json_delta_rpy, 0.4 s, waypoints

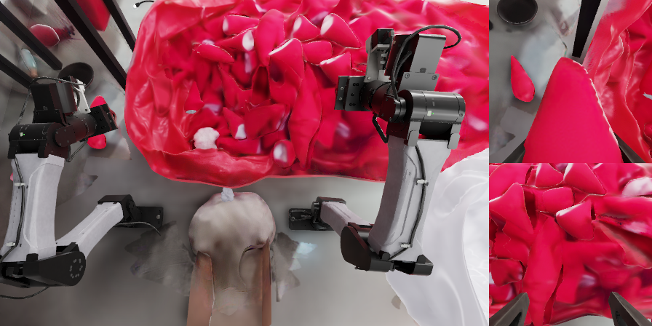R 249 -318 373, 69 -1 -73, 0 -100 0, 80. L 241 340 242, 61 12 -78, 29 -95 8, 67. Camera -102 -75 854, 33 2 -94, 2 -100 -1

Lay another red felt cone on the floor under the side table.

{"right": {"position": {"x": 0.1, "y": -0.1, "z": 0.1}, "rotation": {"roll": 0.0, "pitch": 0.0, "yaw": -0.1}, "grip": 0.88}, "left": {"position": {"x": 13.7, "y": 162.9, "z": -49.0}, "rotation": {"roll": 6.8, "pitch": -5.3, "yaw": 14.9}, "grip": 0.69}}
